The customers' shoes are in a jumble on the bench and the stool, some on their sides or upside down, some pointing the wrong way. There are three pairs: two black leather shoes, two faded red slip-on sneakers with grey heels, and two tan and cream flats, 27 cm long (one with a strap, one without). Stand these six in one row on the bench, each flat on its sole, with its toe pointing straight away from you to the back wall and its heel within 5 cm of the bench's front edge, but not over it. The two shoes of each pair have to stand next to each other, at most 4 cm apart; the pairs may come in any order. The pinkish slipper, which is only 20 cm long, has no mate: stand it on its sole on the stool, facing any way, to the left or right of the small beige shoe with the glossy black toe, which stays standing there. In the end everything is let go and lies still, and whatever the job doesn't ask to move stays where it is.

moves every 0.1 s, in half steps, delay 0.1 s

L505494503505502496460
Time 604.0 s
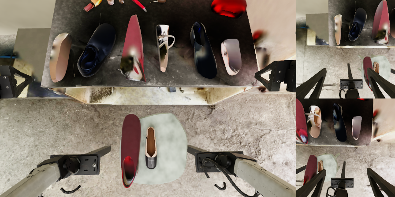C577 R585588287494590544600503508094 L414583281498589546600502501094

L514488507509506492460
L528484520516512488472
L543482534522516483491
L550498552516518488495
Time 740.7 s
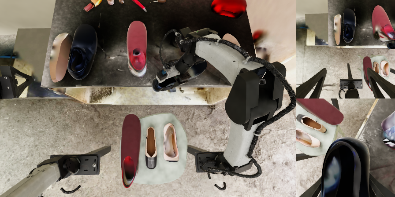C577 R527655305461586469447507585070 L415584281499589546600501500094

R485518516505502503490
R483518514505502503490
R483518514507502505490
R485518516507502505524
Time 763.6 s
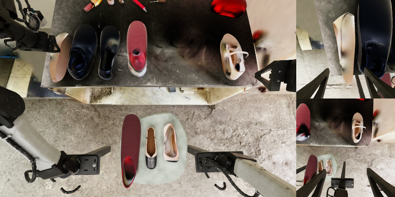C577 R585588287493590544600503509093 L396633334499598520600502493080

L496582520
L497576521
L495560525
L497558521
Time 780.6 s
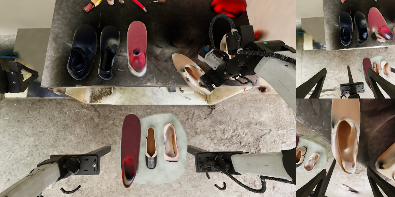C577 R566639303486598512576503564093 L416586286503588548600499495094

L492482460495490507500
L494480460495494507500
L494480460495496507500
L494480460497496505500
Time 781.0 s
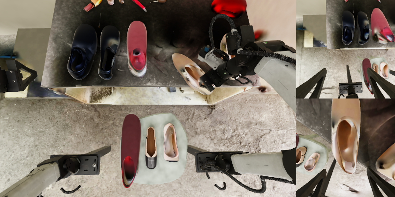C577 R566639302486598512576503564093 L415586286501588547600499499094

L497486463497498505500
L499492469
L500494479
L498498491
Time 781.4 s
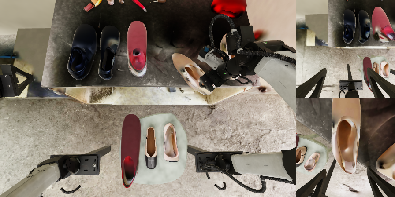C577 R566639302486598512576503564093 L415584282499588547600501500094

hold
hold
hold
hold
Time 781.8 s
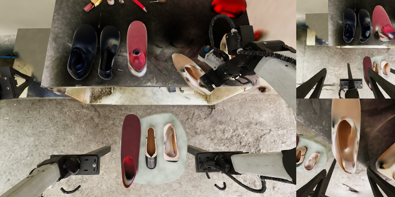C577 R566639302486598512576503564093 L415584281499589546600501500094

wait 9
R496514501
R494530502
R490558506
R486576517
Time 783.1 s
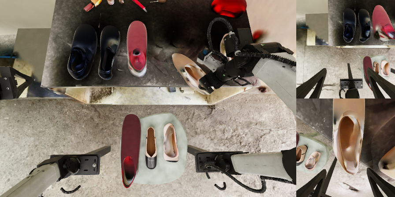C577 R566641300486599509576505565093 L415584281499589546600502500094

R487564527507502502500
R489558533510502502500
R492552536511504504500
R492548533511504504500
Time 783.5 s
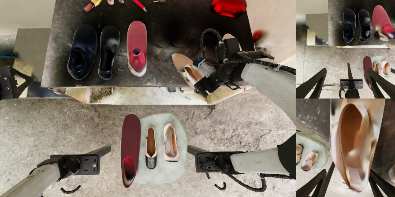C577 R565651299488599507575505566093 L415584281498589546600502500094

R492548531510504502500
R491530529510504502500
R492516528510504502500
R495508528508506503500
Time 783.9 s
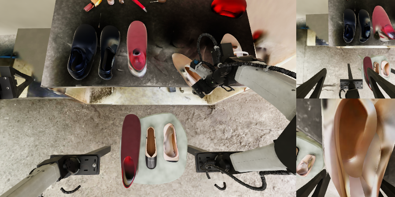C577 R564657300487599507575505566093 L415583281498589546600502500094

R497508524507506502500
R497506521507506502500
R499506520507506502500
R499506517505504503460
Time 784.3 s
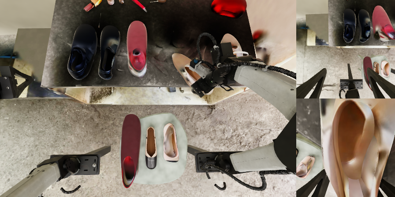C577 R564657301487599509575504566093 L415583281498589546600502500094

R499504511504502502460
R498504504501502502476
R498502504501502502476
R500502503501502502476
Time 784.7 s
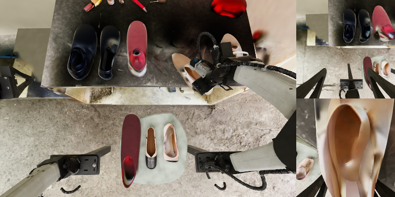C577 R564658303487599511576503565076 L415584281498589546600502500094

R500482503
R500464503
R500432503
R501398507498502501490
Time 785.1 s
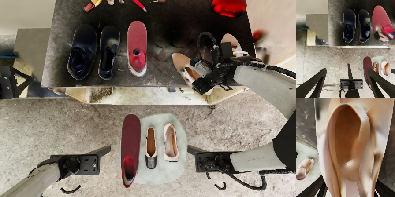C577 R564658303487599511576503565076 L415584281498589546600502500094

R502392511500504500490
R504398510502504499490
R505426493
R505444485
